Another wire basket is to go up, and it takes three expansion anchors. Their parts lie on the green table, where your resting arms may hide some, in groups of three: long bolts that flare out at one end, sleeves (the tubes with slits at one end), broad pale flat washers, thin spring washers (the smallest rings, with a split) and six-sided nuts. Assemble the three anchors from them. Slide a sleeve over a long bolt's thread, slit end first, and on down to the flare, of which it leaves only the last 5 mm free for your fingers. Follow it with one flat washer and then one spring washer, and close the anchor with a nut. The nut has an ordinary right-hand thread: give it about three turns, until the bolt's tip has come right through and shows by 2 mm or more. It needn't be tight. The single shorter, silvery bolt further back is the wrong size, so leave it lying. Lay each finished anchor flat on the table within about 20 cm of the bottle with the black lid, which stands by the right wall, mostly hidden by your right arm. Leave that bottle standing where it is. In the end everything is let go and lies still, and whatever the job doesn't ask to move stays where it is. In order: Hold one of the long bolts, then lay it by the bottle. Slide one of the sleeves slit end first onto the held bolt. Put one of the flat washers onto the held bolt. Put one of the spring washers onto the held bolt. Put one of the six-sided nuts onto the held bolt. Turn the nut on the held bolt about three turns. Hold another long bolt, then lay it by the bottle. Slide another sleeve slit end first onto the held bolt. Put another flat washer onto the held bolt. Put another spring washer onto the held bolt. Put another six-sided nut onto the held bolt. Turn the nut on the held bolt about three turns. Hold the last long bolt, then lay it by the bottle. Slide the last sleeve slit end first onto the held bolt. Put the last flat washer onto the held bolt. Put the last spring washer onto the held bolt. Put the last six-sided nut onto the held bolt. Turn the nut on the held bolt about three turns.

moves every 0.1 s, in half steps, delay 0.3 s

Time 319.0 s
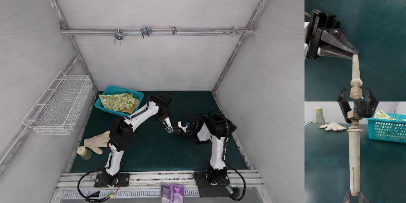C550 R533709358401509514514494599010 L525688358535594500412534467023

L498500496437346497500
L498500496434342498500
L498500496434340498500
L497500495434340498500
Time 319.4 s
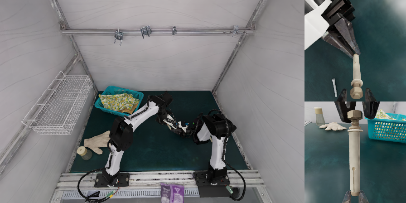C550 R533709358401509514514494599010 L525688358536593500449520416023

L499500494434338498500
L499500494434338498500
L499500494434338498500
L498500496434338498500
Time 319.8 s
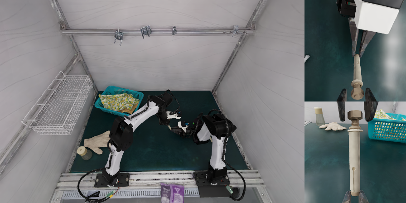C550 R533709358401509514514494599010 L525688357536593500522491403023

L498498496436338496500
L498498496436338496500
L498498496436338496500
L501498496436338496500
